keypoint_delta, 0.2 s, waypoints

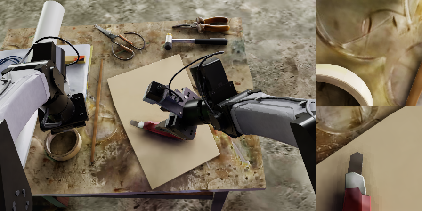R -42 663 361, -72 64 25, 28 -5 96, 49. L -258 660 351, -6 99 15, 96 1 27, 31. Camera 720, -7 86 51, 100 8 0

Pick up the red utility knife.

R497529496497493499494498491 L514487532518503469506504483
